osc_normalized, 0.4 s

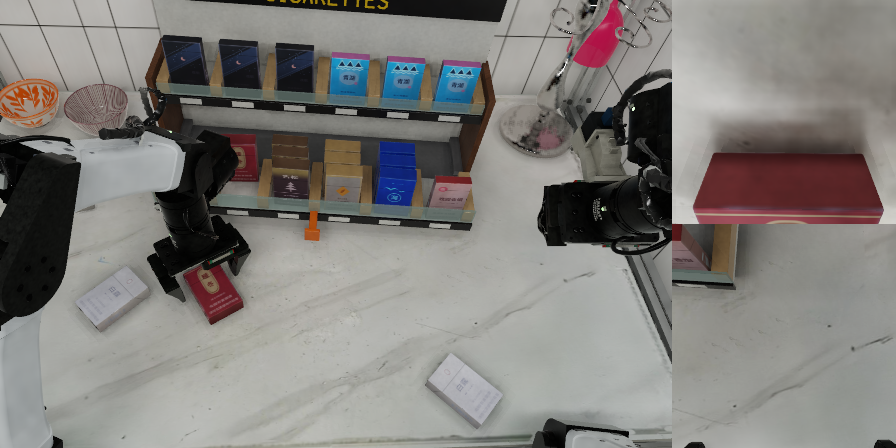R 264 -333 222, 50 -2 -87, -2 -100 1, 70. L 304 141 24, -13 -7 -99, 52 -86 -1, 83. Camera -120 3 742, 59 -7 -80, -5 -100 5

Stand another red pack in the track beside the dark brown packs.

[0.000, 0.000, 0.000, 0.000, 0.000, 0.000, -0.51, 0.002, -0.001, 0.002, 0.000, 0.000, 0.000, -0.82]
